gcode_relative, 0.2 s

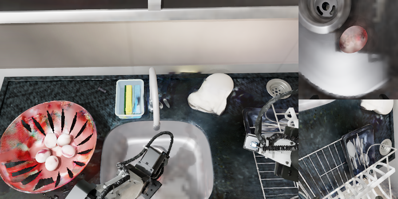R 276 -283 312, 47 -3 -88, 85 -26 46, 56. L 293 39 -46, 22 -7 -97, -69 -72 -10, 62. Camera 77 19 912, 49 0 -87, -2 -100 -1

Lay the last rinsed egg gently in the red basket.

T1 G91 G1 X0.0 Y0.0 Z0.0 A0.0 B0.0 C0.0 S56.0
T2 G91 G1 X1.9 Y-0.8 Z-6.3 A0.2 B0.3 C-1.7 S62.1
